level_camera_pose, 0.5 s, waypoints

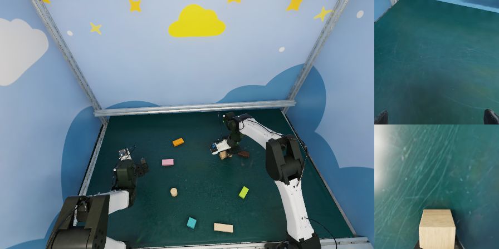R 183 809 489, -18 98 -7, -29 1 96, 28. L -283 757 413, -21 50 84, 95 -8 29, 92. Camera 832, -2 76 65, 100 3 0
R546702372482598493471501596028 L429689353479550584595492529092

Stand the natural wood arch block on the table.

R539692371480598499498500600000
